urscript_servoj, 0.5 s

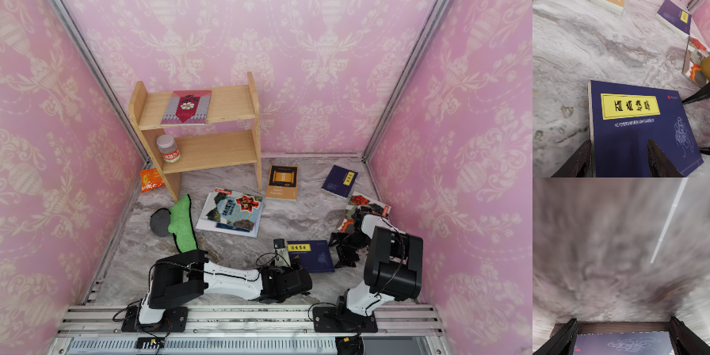R joints -17 91 44 -52 -20 67, 210 -312 14, -4 37 -93, -100 -9 1, 77. L joints -81 119 71 -6 -44 -72, 184 -144 50, 75 -32 -59, -7 -91 40, 53. Camera -123 -57 885, 64 0 -77, 0 -100 0
servoj([-0.2954, 1.5910, 0.7764, -0.9016, -0.3536, 1.1614]) # right
rq_move(39) # right
servoj([-1.4148, 2.0687, 1.2465, -0.1091, -0.7622, -1.2638]) # left
rq_move(108) # left

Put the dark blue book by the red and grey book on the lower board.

servoj([-0.2807, 1.6185, 0.7389, -0.8634, -0.3788, 1.1440]) # right
rq_move(38) # right
servoj([-1.3681, 1.9669, 0.9480, 0.4741, -0.5274, -1.2367]) # left
rq_move(111) # left
